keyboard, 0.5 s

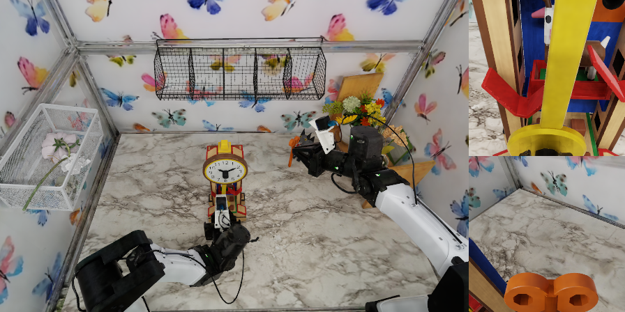R 174 578 511, -73 32 61, 68 23 69, 7. L -37 750 428, -6 25 97, 100 -2 6, 17. Camera 867, 0 76 65, 100 0 0

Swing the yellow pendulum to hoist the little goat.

R> x7 L> d57 r11 w2 i2 e4 l3 x1
